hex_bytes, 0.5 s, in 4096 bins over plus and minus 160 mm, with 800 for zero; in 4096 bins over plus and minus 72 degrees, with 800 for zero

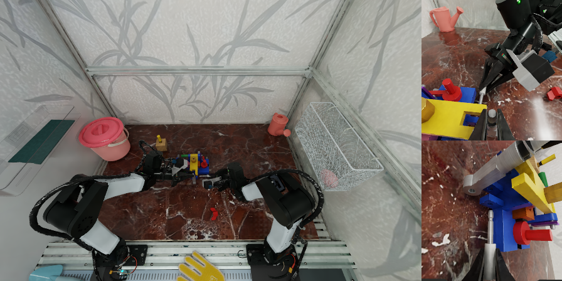R 0 765 387, -73 49 48, -3 -71 70, 12. L -93 688 357, 94 32 13, 14 -1 -99, 9. Camera 797, 0 77 64, 100 0 0

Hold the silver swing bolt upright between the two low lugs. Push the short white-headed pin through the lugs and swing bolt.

81E7F680F8017FB7FEFFF7F57D2800800800800FFF
